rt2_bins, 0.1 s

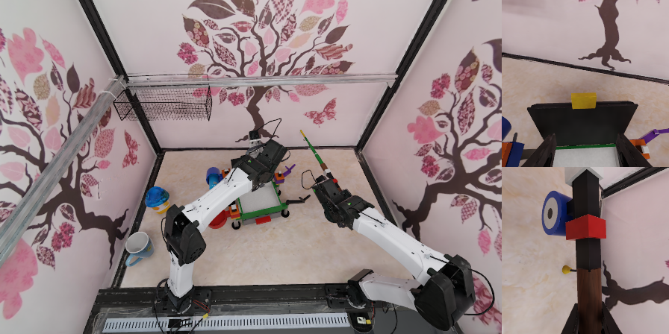R 287 -294 196, 61 -54 -58, 14 -66 74, 20. L 424 36 286, 84 14 -53, 18 -98 3, 56. Camera -125 60 888, 64 -1 -77, -3 -100 -1

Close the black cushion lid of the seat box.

0 128 128 128 128 128 128 255 130 128 127 128 127 129 102
